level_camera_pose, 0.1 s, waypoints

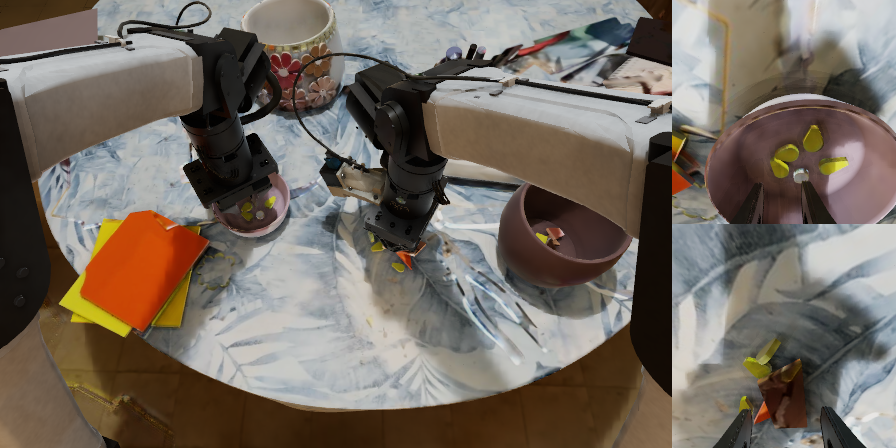R 78 520 259, 1 100 0, 49 0 87, 45. L -136 517 304, 0 100 -1, 85 0 53, 25. Camera 556, -1 89 46, 100 1 0
R520630315501600500549500587045 L466629326500600499585500553025

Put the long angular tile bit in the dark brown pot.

R521632315501600499553500585046 L466629326499600499585501553025
